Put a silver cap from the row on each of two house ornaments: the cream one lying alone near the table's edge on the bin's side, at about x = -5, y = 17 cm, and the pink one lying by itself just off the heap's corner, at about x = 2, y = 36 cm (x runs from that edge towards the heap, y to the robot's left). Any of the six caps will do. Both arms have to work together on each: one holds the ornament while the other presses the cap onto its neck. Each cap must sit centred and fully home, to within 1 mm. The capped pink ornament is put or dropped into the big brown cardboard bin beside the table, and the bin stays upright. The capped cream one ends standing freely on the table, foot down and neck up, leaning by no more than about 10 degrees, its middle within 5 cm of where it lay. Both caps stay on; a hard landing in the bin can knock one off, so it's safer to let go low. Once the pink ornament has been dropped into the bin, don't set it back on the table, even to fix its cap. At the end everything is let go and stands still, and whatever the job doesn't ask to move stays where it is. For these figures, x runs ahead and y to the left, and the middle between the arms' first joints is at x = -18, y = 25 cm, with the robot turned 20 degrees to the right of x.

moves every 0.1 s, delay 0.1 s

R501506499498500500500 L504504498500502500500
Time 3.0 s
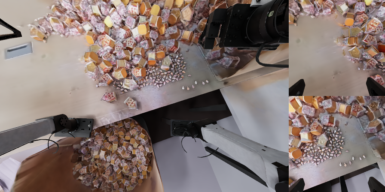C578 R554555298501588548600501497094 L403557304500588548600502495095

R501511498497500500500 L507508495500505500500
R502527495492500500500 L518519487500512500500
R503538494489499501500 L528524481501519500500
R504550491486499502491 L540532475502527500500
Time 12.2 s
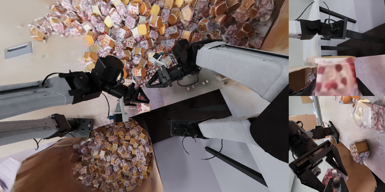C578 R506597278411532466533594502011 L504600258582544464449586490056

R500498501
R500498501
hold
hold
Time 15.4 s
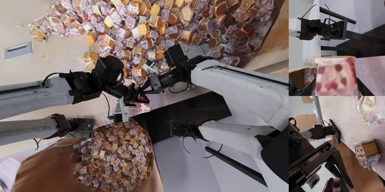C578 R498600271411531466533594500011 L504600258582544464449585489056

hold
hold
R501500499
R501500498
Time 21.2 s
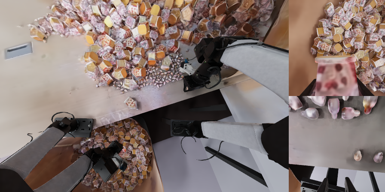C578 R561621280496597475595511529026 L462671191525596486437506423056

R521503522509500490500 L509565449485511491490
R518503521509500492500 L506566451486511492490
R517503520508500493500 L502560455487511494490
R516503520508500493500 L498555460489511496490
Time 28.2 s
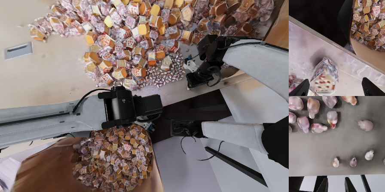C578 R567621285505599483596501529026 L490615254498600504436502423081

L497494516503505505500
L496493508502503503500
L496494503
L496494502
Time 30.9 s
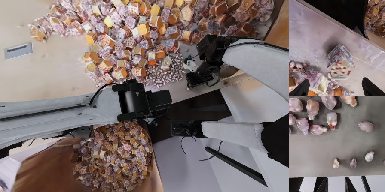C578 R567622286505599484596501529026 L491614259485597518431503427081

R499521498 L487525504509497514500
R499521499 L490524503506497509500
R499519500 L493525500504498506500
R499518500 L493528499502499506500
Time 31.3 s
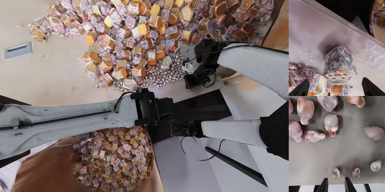C578 R567628286505598482596501529026 L489618260478594525433503426081

R499514500 L494530498501499505500
R499511499 L495530498501499505500
R499508499 L495526498501499504500
R499506498 L495522498501499504500
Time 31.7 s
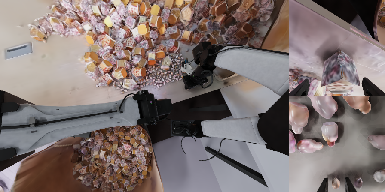C578 R567630286505599484596500529026 L489622261477594525433503426081

R500505497 L494518497501499505500
R500505496 L494517497501499505500
R499505496 L493516497501499505500
R500504496 L493515497501500505500
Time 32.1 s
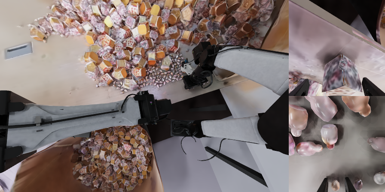C578 R567631286505599484596500529026 L489623261477594525433504426081

R500503498499499500491 L493515497500500505491
R499503498499499500491 L493513497500500505491
R500503498499499500485 L496508499500499503482
R501503498500499500487 L498502500500499501482
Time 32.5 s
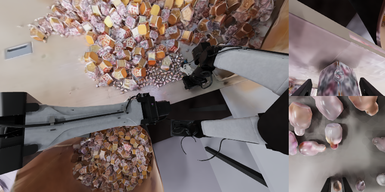C578 R566631286504599484595501530012 L487627260473593525433501426067

R501503498499499500490 L500500500500500500482
R501503498499500500491 L500499500500500500482
R501503498500500499495 L500499500500500500482
R501503498500500499495 L500499500500500500482
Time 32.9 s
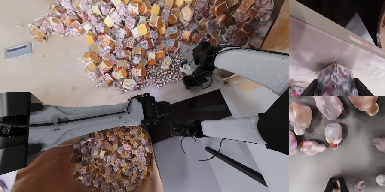C578 R566631286504599484595501531011 L487627260473593525433501426055

R501503498499500500495 L500499500500500500491
R500503498 L500499500500500500491
R500498498 L500495500500500500491
R501494498 L500491500
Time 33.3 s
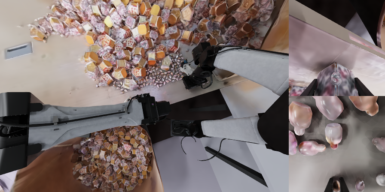C578 R566631286504599484595501531011 L487627260473593525433501426055

R500481498 L500479500
R499468498500500500490 L500467500
R495454498503498503490 L501457500499499496490
R490445500507495506490 L501451501498498493490
R481450496509491512490 L499456501495495486490
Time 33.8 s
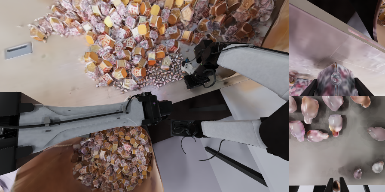C578 R566623286503599486595502532011 L488620260474593525433501426055

R473460491510488517490 L501464502492492479490
R468472489510486520490 L501478503489489472490
R465480488512484522490 L504489503487487467490
R463485488512483523490 L511495502485486462490
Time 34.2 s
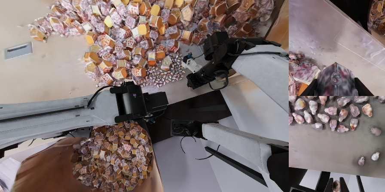C578 R559614283489599496589512544011 L484613261490598518442509419055

R461486492514483524490 L520494501485486458490
R460485497517483524490 L526491502486486456490
R460484499518483525490 L529488503486486454490
R460482500518483525490 L531486504486487453490
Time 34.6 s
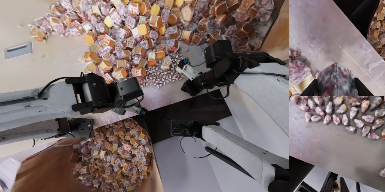C578 R549613278469595502577524559011 L482615262520598506461514409055

R460481500519483525490 L532483505487487452490
R459481500519483526490 L533480506488487451490
R459480499519483526490 L533476507488487450490
R459479500520483526490 L533472509489487450490
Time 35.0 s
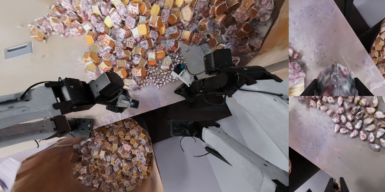C578 R539612275449586507561530573011 L483619262552585501483511402055

R459478500520482527490 L533467510490487449490
R459477500521482527490 L532463511492489451490
R460475500521483527490 L529462511494490453490
R460474499521483527490 L526463511497493461490
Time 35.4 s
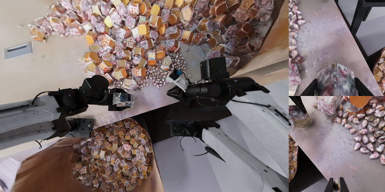C578 R529611273431572508542531586011 L486620263578562503503501400055

R461473500521483528490 L524463510500496468490
R461472500521483528490 L520467509503499475490
R461471499521483528490 L516473508504500481490
R461471499521483528490 L512483506505501485490
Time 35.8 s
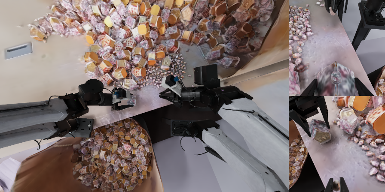C578 R519609270416554504521525595011 L489619264588548506509496400055

R462470499521483528490 L509490505505502488490
R461471501519485527490 L508494504505502489490
R460471501518486526490 L508494504505502489490
R461473504516490522490 L506497503504502492490
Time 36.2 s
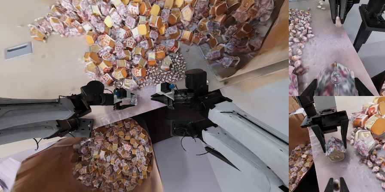C578 R508609266407536496501516599011 L491621265590543507509498400055

R462474506515493519490 L503501502503501494490
R467473509513496515490 L501502501502501496490
R471475511511499511490 L499503500501501497490
R479477513510502509490 L498502500
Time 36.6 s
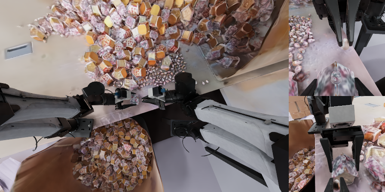C578 R499608264404526489492509599011 L493621266592538507508500400055

R485481512507503507490 L497502500
R490483512506503506490 L497502500
R493484510505502505490 L497502500
R495485508504501504490 L497502500
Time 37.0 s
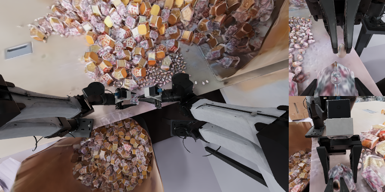C578 R496607266403524492493506600011 L493621266592538507507500400055

R496486506503501504490 L497502499
R496487506503501503490 L497502499
R496487506503501503490 L498502499
R496488505503500503490 L499502499
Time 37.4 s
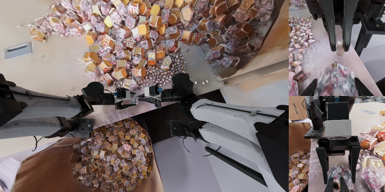C578 R496607266403523493494506600011 L492621266593537507507500400055

R496488505503500503490 L499502499
R497490504503500503490 L499502499
R498494501 L499502499
R499498500 L500502499
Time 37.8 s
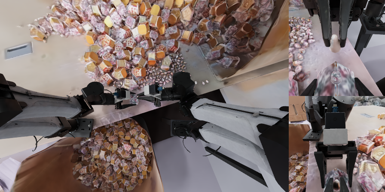C578 R495604267402521493494503600011 L492621266593537507507500400055

hold
hold
hold
hold
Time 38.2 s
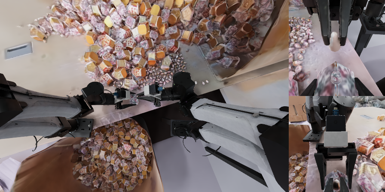C578 R495603267402520493494502600011 L492621266593537507507500400055

hold
R499501500
R498501500
R493501499499500499490
R489502499498500498490
R487502500497500498490
R487503502497501498490
R490504502497502498490
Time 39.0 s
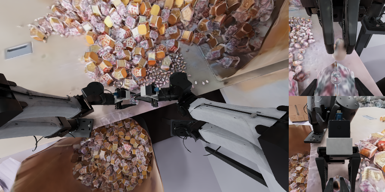C578 R491603266403521491492503600011 L492621266593537507507500400055

R493504502498502498490
R496505503498502499490
R498506503
R499507502
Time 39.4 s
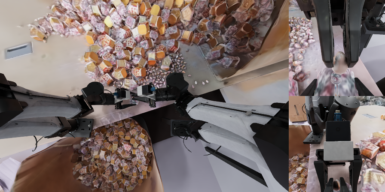C578 R489604266403522492493505600011 L492621266593537507507500400055

R499506501
R500507501
R500508500
R501508499
